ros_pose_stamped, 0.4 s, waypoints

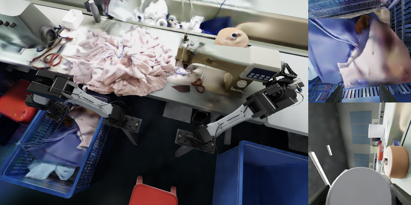R 426 -527 199, 97 11 20, 20 3 -98, 91. L -43 621 -69, -2 18 -98, 99 -14 -4, 54. Camera -206 -34 833, 40 11 -91, 26 -97 0
right_pose: {position: {x: 0.4260, y: -0.5266, z: 0.1992}, orientation: {x: -0.470, y: 0.421, z: -0.515, w: 0.580}}
right_gripper: {position: 0.0913}
left_pose: {position: {x: -0.0432, y: 0.6209, z: -0.0690}, orientation: {x: -0.754, y: -0.651, z: -0.052, w: 0.074}}
left_gripper: {position: 0.0541}

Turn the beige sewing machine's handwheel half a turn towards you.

right_pose: {position: {x: 0.4184, y: -0.5655, z: 0.1998}, orientation: {x: -0.481, y: 0.434, z: -0.509, w: 0.567}}
right_gripper: {position: 0.0922}
left_pose: {position: {x: -0.0433, y: 0.6209, z: -0.0690}, orientation: {x: -0.754, y: -0.650, z: -0.052, w: 0.074}}
left_gripper: {position: 0.0554}
